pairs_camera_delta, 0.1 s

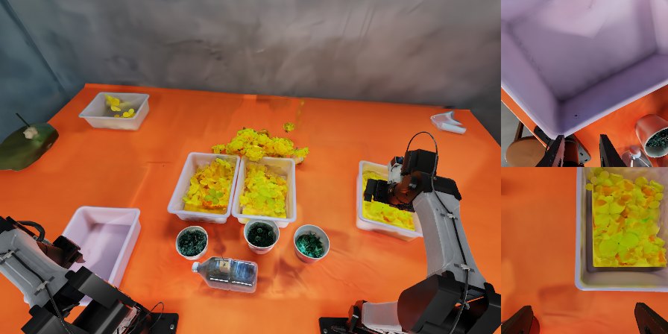R 419 96 731, 11 21 97, 96 23 -16, 92. L -471 267 617, 1 52 85, 48 -75 45, 33. Camera 834, 3 -66 -75

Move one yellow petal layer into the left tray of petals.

R: position x=+18 y=+12 z=+19 rotation rx=-0.7 ry=+4.7 rz=+5.2 | L: position x=+13 y=-36 z=+6 rotation rx=+5.2 ry=+6.1 rz=+8.8 grip=-1
